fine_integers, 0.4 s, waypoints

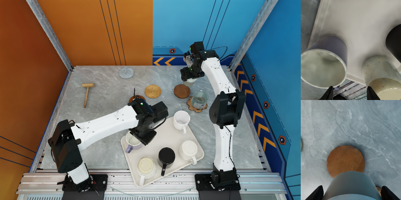R 527 -217 147, 36 8 -93, 28 -96 2, 72. L 165 38 139, -3 3 -100, -64 -77 -1, 42. Camera -90 1 847, 55 0 -84, 0 -100 0
52709,-21708,14684,-30217,-4409,-5857,7220,16503,3809,13888,-29291,10658,552,4207

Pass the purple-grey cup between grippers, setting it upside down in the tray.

53561,-20338,14687,-29967,-5329,-5884,3110,16901,4652,14867,-29412,10765,182,4207
